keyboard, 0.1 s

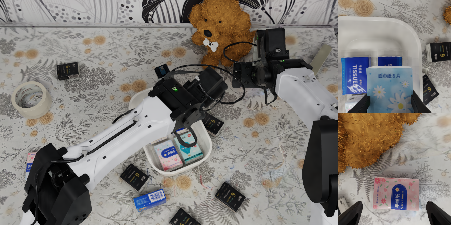R 229 755 484, 1 85 52, 100 0 -2, 90. L 15 718 351, -4 90 43, 92 -14 36, 43. Camera 808, -1 90 44, 100 1 0

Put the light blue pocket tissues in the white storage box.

L> x14
